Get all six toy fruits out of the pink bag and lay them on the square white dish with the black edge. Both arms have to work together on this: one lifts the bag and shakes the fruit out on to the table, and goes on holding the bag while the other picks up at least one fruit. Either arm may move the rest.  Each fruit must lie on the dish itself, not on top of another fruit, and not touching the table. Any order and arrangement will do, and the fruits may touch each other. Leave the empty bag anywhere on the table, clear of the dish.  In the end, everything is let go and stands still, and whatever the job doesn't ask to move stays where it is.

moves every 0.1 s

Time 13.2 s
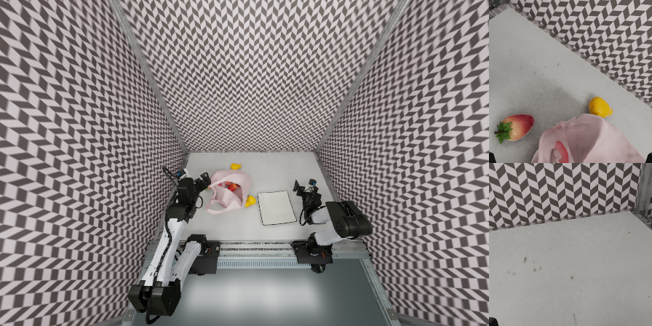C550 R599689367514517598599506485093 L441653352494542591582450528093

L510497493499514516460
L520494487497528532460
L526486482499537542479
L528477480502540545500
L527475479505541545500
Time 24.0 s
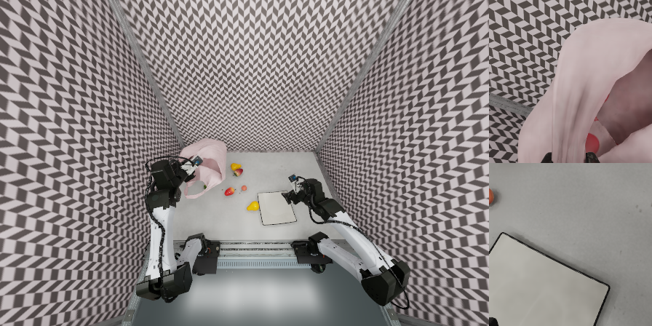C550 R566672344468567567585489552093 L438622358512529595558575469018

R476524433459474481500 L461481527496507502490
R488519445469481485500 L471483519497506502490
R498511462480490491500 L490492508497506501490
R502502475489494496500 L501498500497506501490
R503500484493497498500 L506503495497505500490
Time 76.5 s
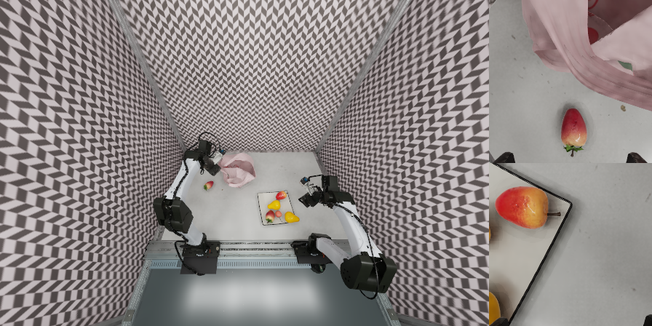C550 R590682338479587545583491555080 L456663378508588547572528437069

R544489534493495507500 L456564491473492495500
R530492524495495507500 L463564487476494495500
R519494516496496506500 L467568484476495496500
R503501502496496506500 L476562484478497496500
R495505494495496506500 L484552485482499496500
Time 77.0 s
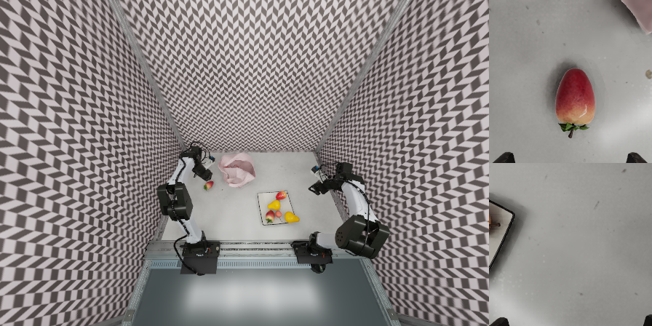C550 R607678353476588542583496556080 L438688376506598521583507444069

R491506490495497505500 L494532488488501496500
R491506491495498505500 L499518491492502497500
R492506492495498505500 L502512492494503497500
R492506492495498505500 L502511492494503497500
R494505493496499504500 L502511491494503497500
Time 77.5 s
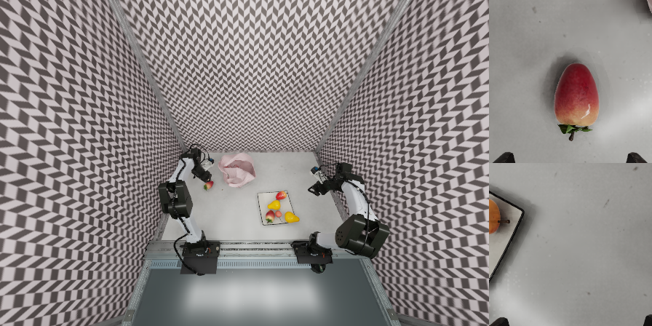C550 R606678351474588539582499557080 L436691376506598518583505445069

R496503495497499503500 L502511490493503497500
R498502497 L501511490493502497500
L501508491494501498500
L501504493496501499500
L501500496
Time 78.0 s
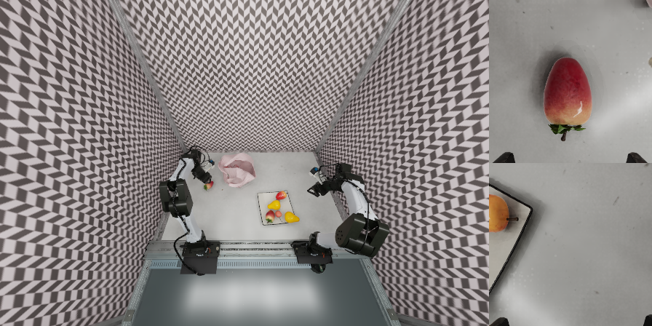C550 R605679350471588537581503558080 L437694374509599512582500443069

L501499498
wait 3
L500499502
L500499502
L500499502
L500499502
hold
L500499502
L499499502
L499499502
hold
